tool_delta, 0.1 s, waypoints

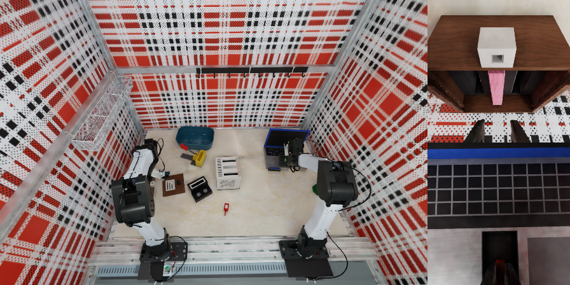R 412 863 592, 4 84 54, 100 -1 -6, 7. L -362 774 422, -50 86 -6, 14 2 -99, 24. Camera 896, 0 76 65, 100 0 0

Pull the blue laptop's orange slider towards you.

R487500494500496500493 L500501500500500500499
